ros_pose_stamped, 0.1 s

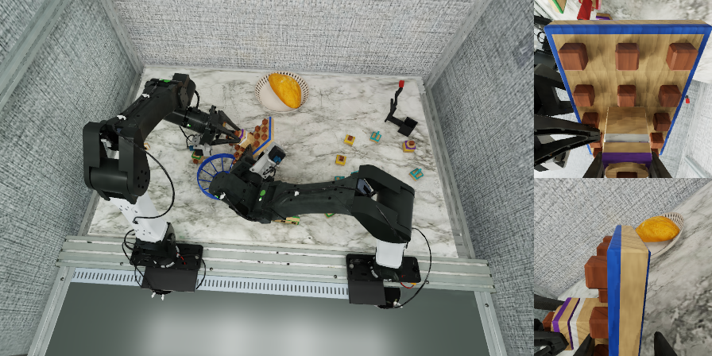R 257 67 183, 98 -2 -20, -14 -79 -60, 41. L 298 123 199, -8 -90 -42, 97 3 -25, 31. Camera -173 11 865, 46 3 -89, 6 -100 0
right_pose: {position: {x: 0.2565, y: 0.0670, z: 0.1829}, orientation: {x: -0.730, y: 0.258, z: -0.600, w: 0.199}}
right_gripper: {position: 0.0411}
left_pose: {position: {x: 0.2980, y: 0.1231, z: 0.1990}, orientation: {x: 0.537, y: 0.649, z: -0.443, w: 0.307}}
left_gripper: {position: 0.0305}

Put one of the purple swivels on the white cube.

right_pose: {position: {x: 0.2476, y: 0.0802, z: 0.1860}, orientation: {x: -0.734, y: 0.256, z: -0.585, w: 0.232}}
right_gripper: {position: 0.0415}
left_pose: {position: {x: 0.2952, y: 0.1212, z: 0.1969}, orientation: {x: 0.540, y: 0.647, z: -0.443, w: 0.304}}
left_gripper: {position: 0.0000}
